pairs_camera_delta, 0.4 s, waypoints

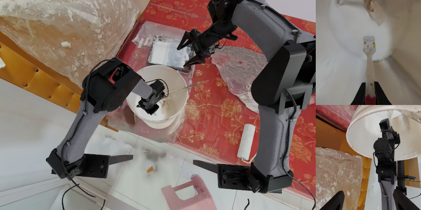R 104 -197 555, -66 33 67, 30 94 -16, 75. L -49 30 820, 1 36 93, 72 64 -26, 14. Camera 994, -4 -33 -94

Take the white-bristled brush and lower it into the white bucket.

R: position x=+0 y=+0 z=+0 grip=+1 | L: position x=-3 y=+3 z=-1 rotation rx=-0.7 ry=-0.6 rz=+0.2 grip=-14
